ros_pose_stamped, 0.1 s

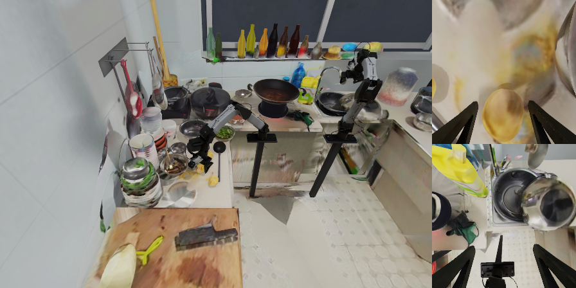R 268 -328 310, 45 -1 -89, -2 -100 0, 92. L -307 697 19, -25 16 -95, 57 82 -1, 82. Camera -1185 580 1019, 74 2 -67, 2 -100 -1
right_pose: {position: {x: 0.2683, y: -0.3281, z: 0.3095}, orientation: {x: 0.972, y: -0.008, z: 0.234, w: 0.004}}
right_gripper: {position: 0.0922}
left_pose: {position: {x: -0.3072, y: 0.6965, z: 0.0186}, orientation: {x: -0.296, y: -0.943, z: -0.040, w: 0.145}}
left_gripper: {position: 0.0816}

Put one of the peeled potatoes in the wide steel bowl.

right_pose: {position: {x: 0.2683, y: -0.3279, z: 0.3097}, orientation: {x: 0.972, y: -0.008, z: 0.234, w: 0.004}}
left_pose: {position: {x: -0.3071, y: 0.6973, z: 0.0206}, orientation: {x: -0.296, y: -0.943, z: -0.043, w: 0.144}}
left_gripper: {position: 0.0787}
